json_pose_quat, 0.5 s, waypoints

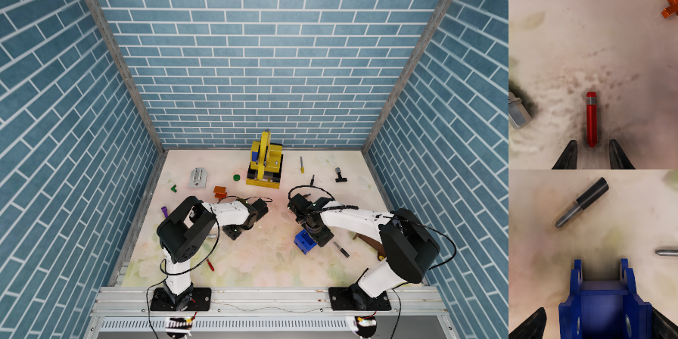R 235 -188 55, 22 -26 -94, -80 -60 -2, 92. L 264 157 19, 30 39 -87, 81 -59 1, 30. Camera -130 62 874, 64 -1 -77, 0 -100 1
{"right": {"position": [0.235, -0.188, 0.055], "rotation": [0.066, 0.881, -0.440, 0.160], "gripper": 0.092}, "left": {"position": [0.264, 0.157, 0.019], "rotation": [0.111, -0.863, -0.438, -0.227], "gripper": 0.030}}

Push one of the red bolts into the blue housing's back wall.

{"right": {"position": [0.232, -0.194, 0.050], "rotation": [0.073, 0.884, -0.436, 0.153]}, "left": {"position": [0.266, 0.161, 0.014], "rotation": [0.114, -0.863, -0.435, -0.230]}}
